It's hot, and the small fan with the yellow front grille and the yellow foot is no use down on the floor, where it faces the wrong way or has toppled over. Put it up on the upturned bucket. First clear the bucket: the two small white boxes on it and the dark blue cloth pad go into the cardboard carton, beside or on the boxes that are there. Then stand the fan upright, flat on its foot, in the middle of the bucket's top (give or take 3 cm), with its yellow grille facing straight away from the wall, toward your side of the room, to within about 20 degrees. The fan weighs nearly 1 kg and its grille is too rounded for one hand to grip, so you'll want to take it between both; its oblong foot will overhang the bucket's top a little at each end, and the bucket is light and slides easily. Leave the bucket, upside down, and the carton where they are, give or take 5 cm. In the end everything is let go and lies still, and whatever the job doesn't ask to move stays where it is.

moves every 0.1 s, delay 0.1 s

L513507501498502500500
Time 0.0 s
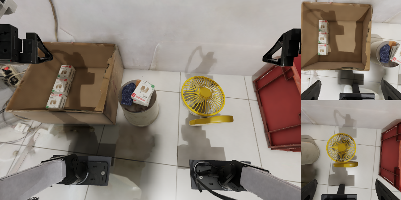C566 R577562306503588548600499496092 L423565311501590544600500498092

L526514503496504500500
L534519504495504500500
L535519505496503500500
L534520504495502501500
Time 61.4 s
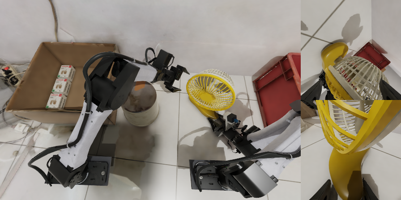C566 R581676306452526584587502549048 L543652346583556506539436567088

R501497501
R501498501
R500498501
R499498500
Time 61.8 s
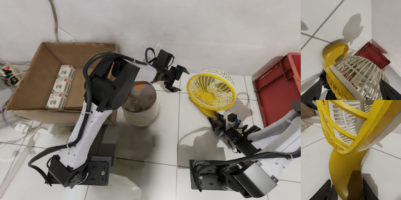C566 R582676306453526584587502549048 L543652346583556506539436567088

R498498500
R499498500501499500524
R500499501500500500524
R498499503501498500525
R490503502499496503506
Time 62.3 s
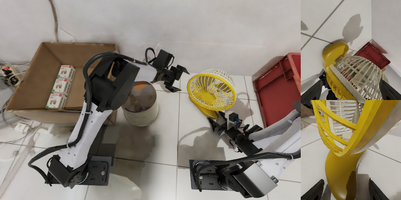C566 R584675308454526585588498548071 L544652346583556506539436567088

R486505501498495504500
R484504502499495504500
R481503503499494503500
R480504503499494504500
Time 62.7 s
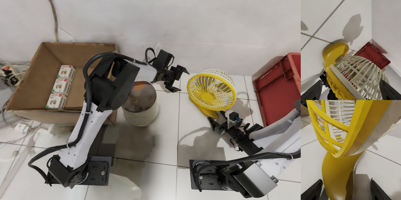C566 R584675309453526584587497549075 L543652346583556506539436567088

R482505501498495506494
R485505498497497506494
R486506497497497506500
R486506497497497506500
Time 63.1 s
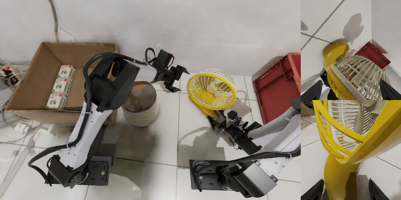C566 R583674310451526583586496551070 L543652346583556506539436567088

R486506497497497506500
R486506497497497506500
R487505496497498505460
R489505495497499505460
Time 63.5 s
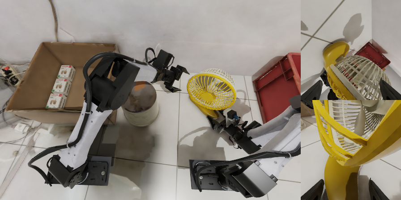C566 R582674311450525583585497553063 L543652346583556506539436567088

R493505496497500504460
R494505496498500503460
R494505496498500503460
R494505496497500503490
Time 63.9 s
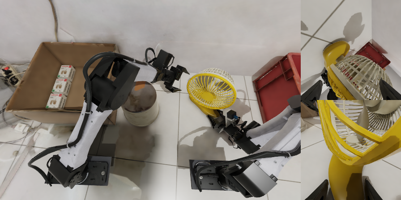C566 R581674311449524583585497553056 L543652346583556506539436567088

R494504496497500502490
R495504497497500502490
R495504497497500502490
R495504497497500502490
R495504497497500502490
R495504497497500502490
R495504497497500502490
R495504497497500502490
R495504497497500502490
R495504497497500502490
R495504497497500502490
R495504497497500502490
R495504497497500502490 L508502499495501501500
R495504497497500502490 L515504497490503502500
R495504497497500502490 L523503497488504502500
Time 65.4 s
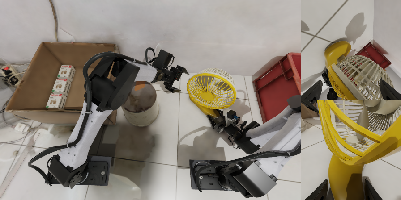C566 R581674311449524583585497553056 L543652346582558504540439569088

R495504497497500502490 L528507493488505500500
R495504497497500502490 L527510488491504499500
R495504497497500502490 L525511486494503499500
R495501498499498502490 L519506487496503498500
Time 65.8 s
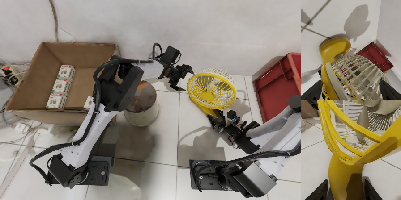C566 R581674311449524583585497553056 L550652345581559497542446573088

R494498499500497501490 L516501489497504497500
R492491499502495501490 L514497491498504497500
R490483499503494501490 L515493491498505496500
R490474499504495501490 L515486491498505496500
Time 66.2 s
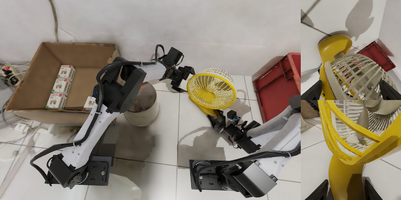C566 R581674311448524582584498554056 L552652344580559495543447573088

R490466499505495501490 L515480491499504496500
R490458499506495501490 L515473491499505495500
R492450501508494501490 L515466490500505495500
R494454503511494501490 L516464490501506494500
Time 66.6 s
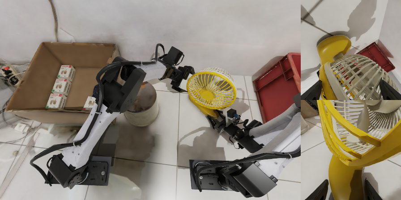C566 R580672309448530580585504553056 L552652343579560495543450576088

R497459506515493500490 L517462491502506493500
R499462509517492499490 L518462491502507492500
R499462509518492499490 L518462491502507492500
R499462509519493498490 L518463491503507492500
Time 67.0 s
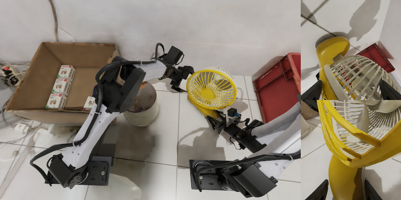C566 R579671308448533579585509552056 L551652343579562495543452577088

R500463509519493498490 L519463491503507492500
R498464509518492500490 L519463491503507492500
R497466507517492501490 L518467491502507492500
R495471505515492502490 L516473490502507493500
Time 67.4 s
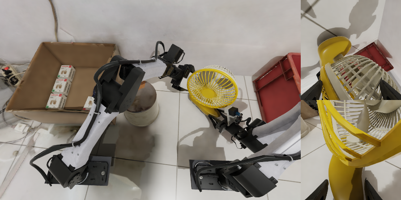C566 R580668309450532580585503552056 L552649344579561496542450576088

R492478501512493503490 L514482489501507494500
R490483499510493504490 L511490488500506496500
R489486498509493504490 L511494488500505497500
R489486498509493504490 L510495489500505497500
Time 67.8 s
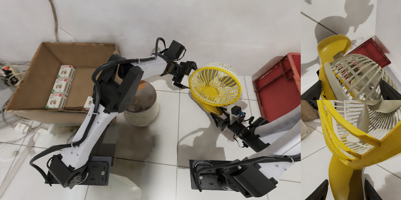C566 R582665310449529581585500553056 L553644344581558495542448575088

R489487499508493504490 L510495489500504497500
R489487499508493504490 L510495490500504497500
R489487499508494504490 L509496490500504498500
R489486499508494504490 L509496490500504498500
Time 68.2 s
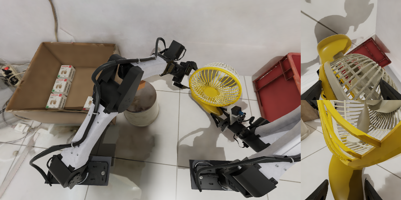C566 R582665310449529581585500553056 L553644344581558494542448574088

R488487499508494504490 L509496490500504498500
R487488498507494505490 L508497490500504498500
R487488498506494506490 L508498490500504498500
R486490496505494507490 L508499490499503499500
